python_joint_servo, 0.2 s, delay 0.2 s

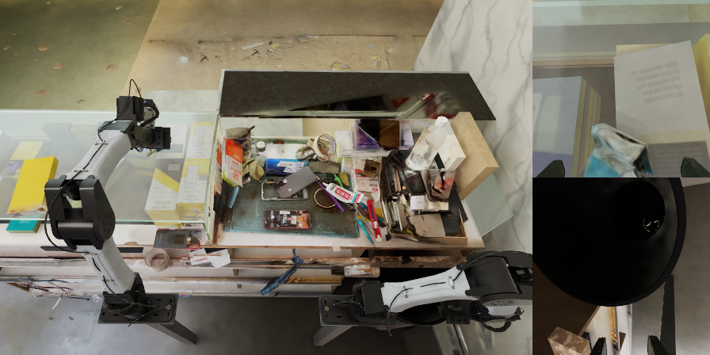R joints -90 128 56 -19 -18 -1, 48 -623 -107, 31 1 -95, -95 0 -31, 29. L joints 0 104 89 -37 1 1, 485 311 188, 61 -2 -79, -2 -100 0, 81. Camera -173 -45 938, 56 0 -83, 1 -100 1
right.servo_j([-1.579, 2.239, 0.981, -0.328, -0.312, -0.009])
right.gripper.move(0.029)
left.servo_j([0.005, 1.823, 1.548, -0.641, 0.019, 0.022])
left.gripper.move(0.081)

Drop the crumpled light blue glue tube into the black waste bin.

right.gripper.move(0.030)
left.servo_j([0.002, 1.854, 1.526, -0.614, 0.008, 0.012])
left.gripper.move(0.072)
